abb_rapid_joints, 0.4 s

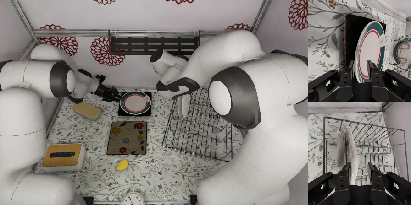R joints 9 8 10 -127 -44 127 17, 536 -232 195, 17 -50 -85, -28 -85 45, 32. L joints -5 39 7 -107 -68 118 5, 605 162 61, 0 -77 -64, 0 -64 77, 26. Camera -130 -54 903, 64 0 -77, -1 -100 0
T_ROB_R: MoveAbsJ [8.6,8.5,9.9,-127.3,-43.6,126.5,16.6], vmax, fine, tool0;
T_ROB_R: g_MoveTo 32.1;
T_ROB_L: MoveAbsJ [-5.5,38.8,7.3,-106.6,-67.6,117.9,4.5], vmax, fine, tool0;
T_ROB_L: g_MoveTo 25.8;

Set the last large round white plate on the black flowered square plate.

T_ROB_R: MoveAbsJ [10.7,12.0,10.3,-123.4,-46.5,119.0,19.4], vmax, fine, tool0;
T_ROB_R: g_MoveTo 18.2;
T_ROB_L: MoveAbsJ [-5.2,37.1,8.6,-107.6,-65.5,117.9,3.8], vmax, fine, tool0;
T_ROB_L: g_MoveTo 26.5;
